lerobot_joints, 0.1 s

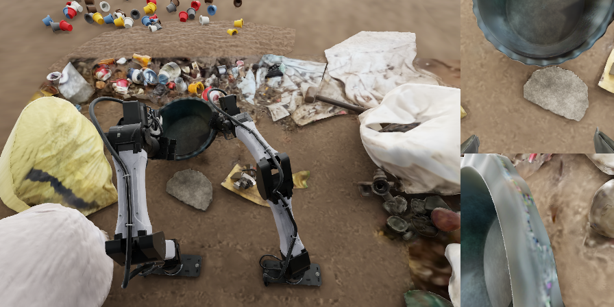R joints 27 136 126 -35 -13 38, 541 116 150, 51 53 -68, 9 -82 -57, 20. L joints 12 78 99 -84 6 10, 280 253 306, 47 0 -88, 1 -100 1, 92. Camera -164 -3 964, 56 3 -82, 7 -100 0
{"right_j1.pos": 27.3, "right_j2.pos": 135.7, "right_j3.pos": 125.5, "right_j4.pos": -34.7, "right_j5.pos": -13.2, "right_j6.pos": 37.7, "right_grip.pos": 22, "left_j1.pos": 12.1, "left_j2.pos": 78.3, "left_j3.pos": 99.4, "left_j4.pos": -84.1, "left_j5.pos": 6.2, "left_j6.pos": 10.4, "left_grip.pos": 100}

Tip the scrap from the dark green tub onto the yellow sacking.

{"right_j1.pos": 27.7, "right_j2.pos": 138.6, "right_j3.pos": 121.1, "right_j4.pos": -28.7, "right_j5.pos": -18.4, "right_j6.pos": 43.5, "right_grip.pos": 0, "left_j1.pos": 12.1, "left_j2.pos": 78.3, "left_j3.pos": 99.4, "left_j4.pos": -84.1, "left_j5.pos": 6.2, "left_j6.pos": 10.4, "left_grip.pos": 100}
